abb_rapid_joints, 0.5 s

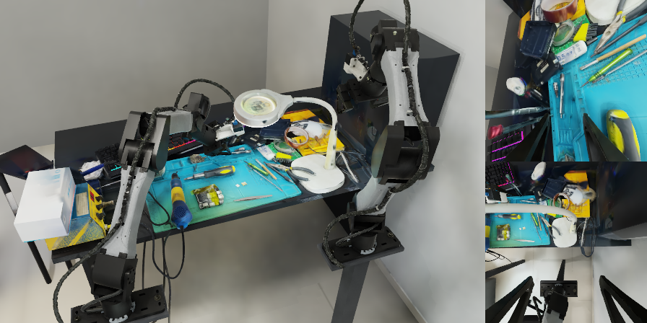R joints -22 64 91 -91 -11 -20, 195 -355 318, 47 1 -88, 1 -100 0, 93. L joints -33 139 112 -24 25 64, 472 -82 70, 24 -67 -70, -90 11 -42, 47. Camera -601 208 854, 76 -24 -61, -31 -95 0
T_ROB_R: MoveAbsJ [-22.4,63.6,91.4,-91.4,-10.8,-20.2], vmax, fine, tool0;
T_ROB_R: g_MoveTo 93.1;
T_ROB_L: MoveAbsJ [-32.9,139.1,112.5,-24.2,25.5,63.8], vmax, fine, tool0;
T_ROB_L: g_MoveTo 47.5;

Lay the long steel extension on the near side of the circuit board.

T_ROB_R: g_MoveTo 93.2;
T_ROB_L: MoveAbsJ [-32.7,142.2,113.8,-22.6,26.1,63.5], vmax, fine, tool0;
T_ROB_L: g_MoveTo 47.7;
